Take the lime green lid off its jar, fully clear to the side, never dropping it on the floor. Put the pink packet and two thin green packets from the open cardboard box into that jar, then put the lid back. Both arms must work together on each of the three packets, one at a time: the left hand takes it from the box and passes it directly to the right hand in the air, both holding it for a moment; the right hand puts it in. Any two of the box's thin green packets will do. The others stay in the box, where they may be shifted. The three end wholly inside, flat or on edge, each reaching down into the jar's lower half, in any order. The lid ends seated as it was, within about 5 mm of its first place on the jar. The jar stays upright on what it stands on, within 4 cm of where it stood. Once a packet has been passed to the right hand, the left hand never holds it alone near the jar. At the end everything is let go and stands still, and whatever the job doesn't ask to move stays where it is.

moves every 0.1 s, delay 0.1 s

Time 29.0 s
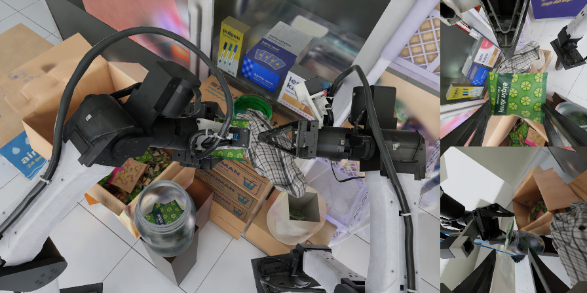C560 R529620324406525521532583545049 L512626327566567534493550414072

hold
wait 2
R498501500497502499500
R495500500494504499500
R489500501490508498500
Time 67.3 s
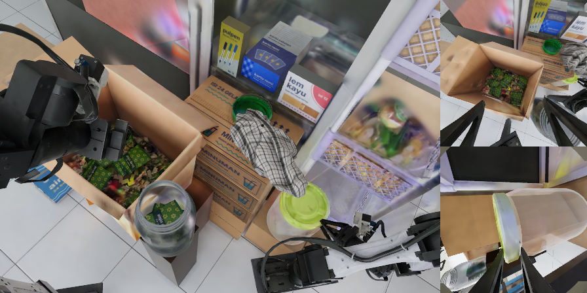C560 R596726317440537572523593472025 L457618328519573566596502471091

R501502500
R501501500
R502501500
hold
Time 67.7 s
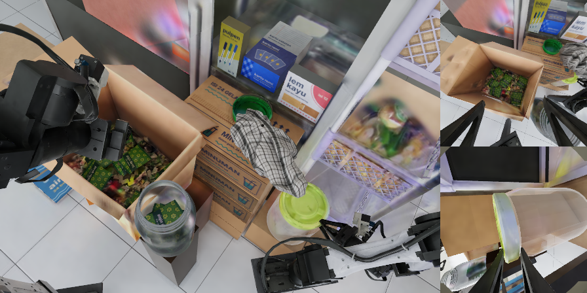C560 R596726317440536572522593472025 L457618328519573566596502471091

R502501500
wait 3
R502501500
R504501501
R503501501
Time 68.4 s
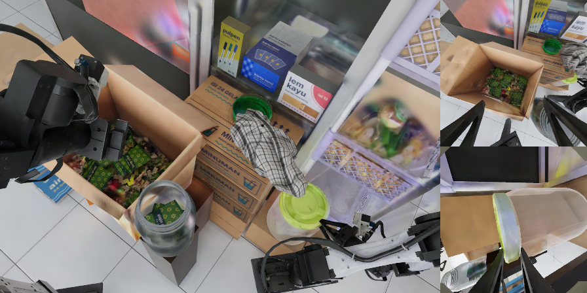C560 R596726317441536572522593471025 L457618328519573566596502471091

R503501501
R503500500500500499514
R504500500500500499512
R503501500499499498507
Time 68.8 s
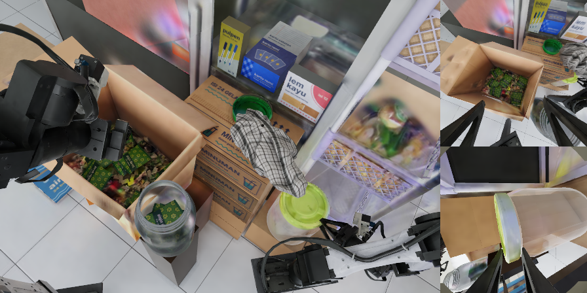C560 R596726317441535573520594471032 L457618328519573566596502471091

R503503498499498497500
R504503497499498497500
R505502495499498497500
R509501491501498498500
R513500487502497500500
